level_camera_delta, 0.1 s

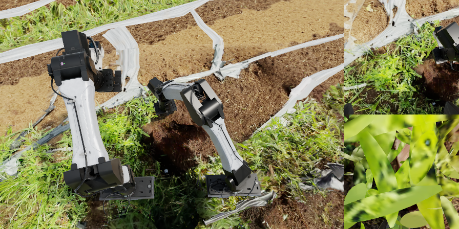R -29 948 540, -2 99 11, 96 -1 29, 23. L -221 563 432, 0 87 49, 100 -1 2, 95. Camera 1237, 1 87 49, 100 -1 0

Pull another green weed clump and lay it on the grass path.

R513447494500500500477 L500500500
